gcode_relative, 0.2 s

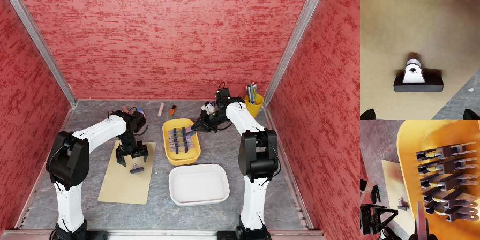R 429 -133 152, 9 71 -69, -8 -69 -72, 7. L 301 135 71, -20 -6 -98, 28 -96 0, 79. Camera -128 -62 888, 63 0 -77, 0 -100 0

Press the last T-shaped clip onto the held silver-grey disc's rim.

T1 G91 G1 X0.0 Y0.0 Z0.0 A0.0 B0.0 C0.0 S0.0
T2 G91 G1 X-1.6 Y0.3 Z-18.1 A-0.2 B0.0 C0.6 S79.3
